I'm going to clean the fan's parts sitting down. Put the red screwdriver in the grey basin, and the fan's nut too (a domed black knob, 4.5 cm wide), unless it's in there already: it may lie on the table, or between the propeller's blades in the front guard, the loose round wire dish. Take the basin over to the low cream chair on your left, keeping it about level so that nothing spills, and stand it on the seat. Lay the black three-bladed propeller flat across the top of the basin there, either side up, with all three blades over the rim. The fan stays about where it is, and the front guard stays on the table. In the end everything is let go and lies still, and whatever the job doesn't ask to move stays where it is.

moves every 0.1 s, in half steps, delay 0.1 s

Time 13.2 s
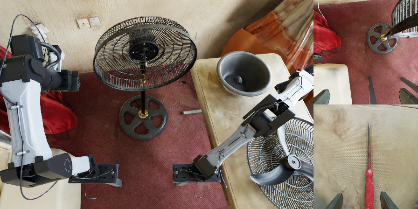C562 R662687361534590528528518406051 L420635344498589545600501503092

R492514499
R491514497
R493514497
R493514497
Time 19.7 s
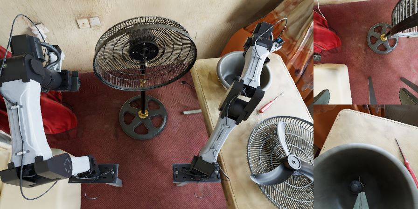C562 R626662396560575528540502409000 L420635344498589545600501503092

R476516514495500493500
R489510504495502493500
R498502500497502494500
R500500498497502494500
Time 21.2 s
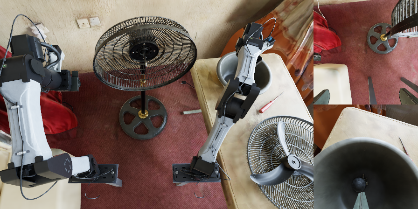C562 R624664397563573526541498409000 L420635344498589545600501503092

hold
R518500487499498504514
R537502469497498507508
R565506444496496511527
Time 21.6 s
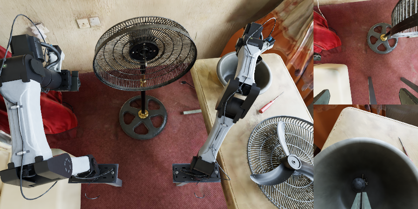C562 R625664397562574526541498409009 L420635344498589545600501503092

R593510417496496515522
R604506397497494519531
R601490389501492518520
R587484390505486517509
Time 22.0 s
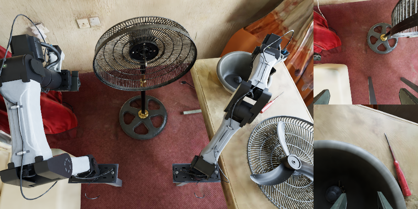C562 R643673380555582518537496407050 L420635344498589545600501503092

R575488392505482517500
R554514414505472519500
R539536432504462522500
R514550463502456522500
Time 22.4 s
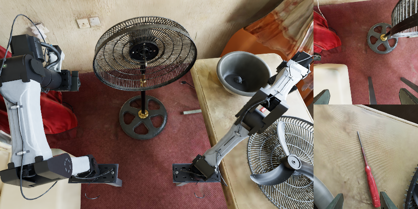C562 R656680361544588518541499409050 L420635344498589545600501503092

R500556490501452520500
R490564504499458518500
R486572511499462518500
R487548508502472512500
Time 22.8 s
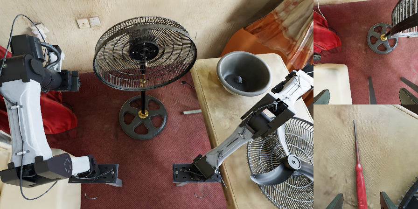C562 R657688359533592523556501417050 L420635344498589545600501503092

R491522506503482508500
R498506502505490505500
R500502500505494503500
R502502500505494503500
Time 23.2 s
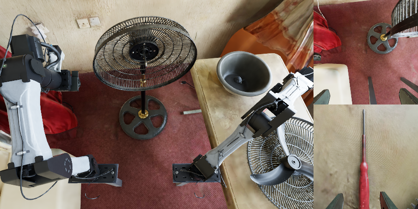C562 R656691360529592525560502420050 L420635344498589545600501503092

R502500500505496503500
R502500500505496503500
R502528498500500510500
R501558494493502517500
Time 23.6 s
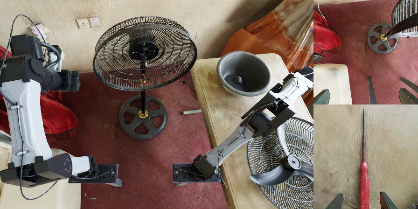C562 R656691360528593524561502421050 L420635344498589545600501503092

R501570496493502517500
R506564497498504513500
R508542501503504506500
R511530502506502501500
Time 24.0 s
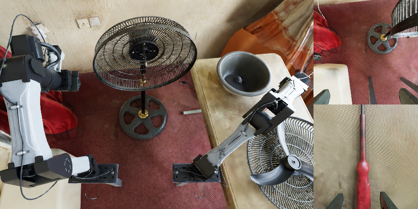C562 R655704359521596518560502420050 L420635344498589545600501503092

R506522499505502503500
R499520492503502506500
R499514492503502506500
R499510494
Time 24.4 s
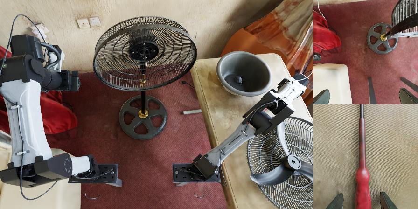C562 R656706360522596519559502420050 L420635344498589545600501503092

R501506494
R501506494
R501506494
R501506494
R501506494
R499506496
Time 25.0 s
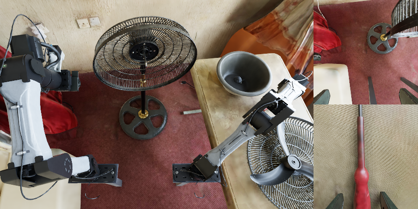C562 R656706359522596519559503419050 L420635344498589545600501503092

R498504500
R496504501
R496504501
R496504501
R496504501
R496504501
R496504501
R496504501
R496504501
R496504501500498502460
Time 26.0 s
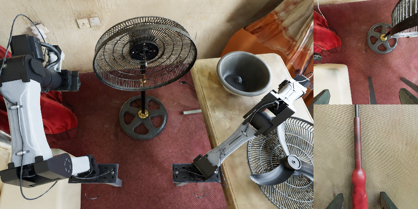C562 R656706359522596520559503419050 L420635344498589545600501503092

R496504501500498502460
R496504501500498502471
R496502501500498502480
R496504501500498502480
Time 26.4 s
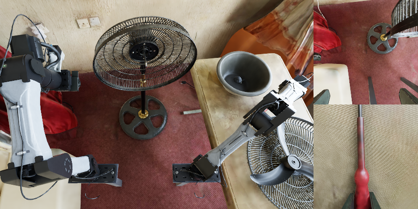C562 R656706359521596521559504419021 L420635344498589545600501503092

R496502501500498500480
R505460505503500495490
R514416508508500488490
R513380506509502484490
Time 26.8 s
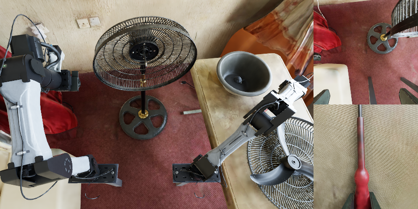C562 R655706358520596520559505419021 L420635344498589545600501503092

R519348505514502477490
R519310507519504468490
R519282507523506459490
R509278515527504455490
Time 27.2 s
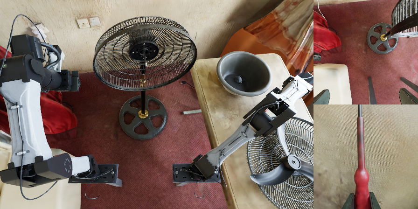C562 R656692358524594523558505419021 L420635344498589545600501503092

R496288521528502452490
R473330541523496457490
R443374560516490465490
R423418582511482472490
